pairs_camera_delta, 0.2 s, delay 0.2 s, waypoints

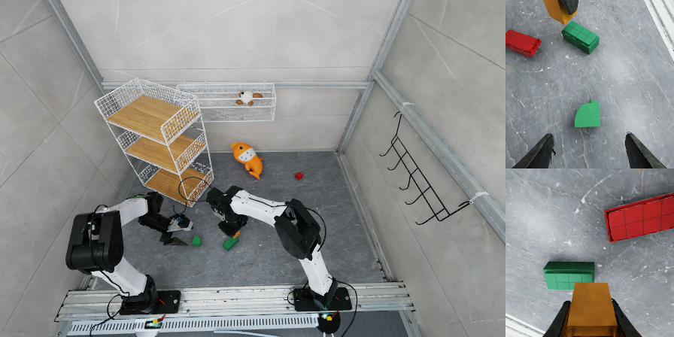R -76 258 875, -3 66 75, 69 -53 50, 32. L -264 271 867, 69 54 48, -14 75 -64, 67. Camera 904, 0 -65 -76

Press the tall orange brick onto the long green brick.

R: position x=+1 y=+0 z=+0 rotation rx=+0.3 ry=+0.7 rz=-0.1 grip=-32 | L: rotation rx=-0.2 ry=+0.6 rz=+0.3 grip=+1
